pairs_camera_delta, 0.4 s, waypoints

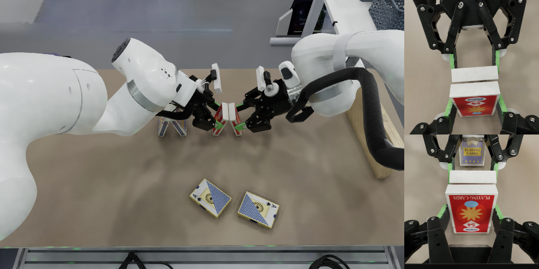R 102 -48 890, -79 33 51, -1 -85 53, 60. L 49 -50 890, 68 39 63, 1 84 -54, 60. Camera 778, 0 -54 -84

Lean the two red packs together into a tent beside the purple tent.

R: rotation rx=+0.0 ry=-0.1 rz=+0.0 grip=+27 | L: position x=+0 y=+0 z=+0 rotation rx=+0.0 ry=+0.1 rz=-0.1 grip=+28
